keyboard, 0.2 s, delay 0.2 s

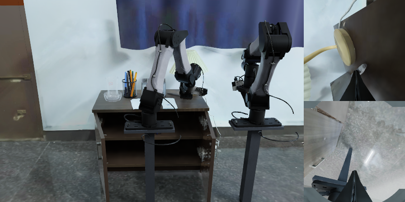R 454 467 1193, -1 100 -1, 93 1 37, 0. L 179 498 1435, -4 60 80, -8 80 -60, 0. Camera 691, 0 35 94, 100 1 0

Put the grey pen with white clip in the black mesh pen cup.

L> f4
